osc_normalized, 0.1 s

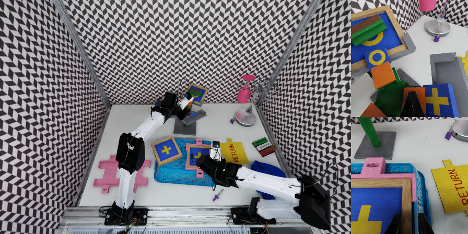R 252 -123 128, 78 -7 -62, -8 -100 1, 24. L 515 -13 195, 48 -69 -55, -83 -56 -2, 0. Camera -107 58 905, 63 1 -78, -1 -100 -1

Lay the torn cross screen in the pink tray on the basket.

[0.001, -0.001, 0.030, 0.004, -0.005, -0.001, 0.48, 0.000, 0.000, 0.000, 0.000, 0.000, 0.000, 1.00]
